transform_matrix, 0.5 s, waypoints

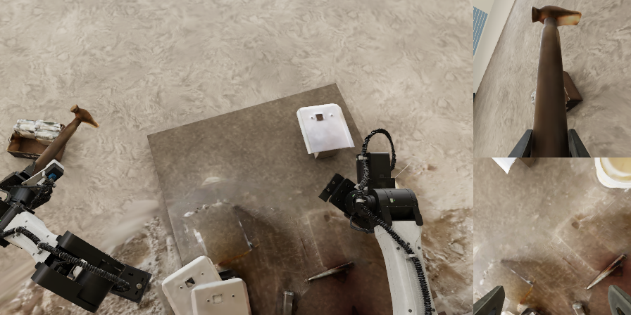R 330 -190 228, 27 14 -95, -27 -94 -21, 92. L 175 570 165, 83 32 -47, -17 -65 -74, 31. Camera -4 0 1064, 39 10 -91, 32 -95 4
right matrix: 0.924 -0.265 0.274 0.330 -0.310 -0.941 0.135 -0.190 0.222 -0.210 -0.952 0.228; gripper: 0.092
left matrix: 0.538 -0.171 0.826 0.175 -0.692 -0.648 0.317 0.570 0.481 -0.742 -0.467 0.165; gripper: 0.031

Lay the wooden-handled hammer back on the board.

right matrix: 0.925 -0.266 0.273 0.330 -0.310 -0.941 0.135 -0.190 0.221 -0.209 -0.953 0.228; gripper: 0.093
left matrix: 0.432 -0.216 0.876 0.303 -0.637 -0.761 0.126 0.500 0.639 -0.612 -0.466 0.167; gripper: 0.000
